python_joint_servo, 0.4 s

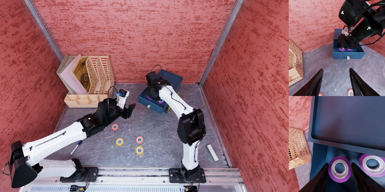R joints 25 111 104 -53 5 50, 445 -110 196, 50 12 -86, -34 -88 -32, 52. L joints -49 73 60 -8 -16 -6, 306 22 298, 79 -49 -36, -53 -85 -1, 60. Camera -124 -67 881, 64 1 -77, 1 -100 0
right.servo_j([0.435, 1.933, 1.810, -0.926, 0.092, 0.867])
right.gripper.move(0.052)
left.servo_j([-0.858, 1.277, 1.040, -0.141, -0.277, -0.102])
left.gripper.move(0.060)

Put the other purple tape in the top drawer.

right.servo_j([0.434, 1.937, 1.816, -0.927, 0.089, 0.862])
right.gripper.move(0.067)
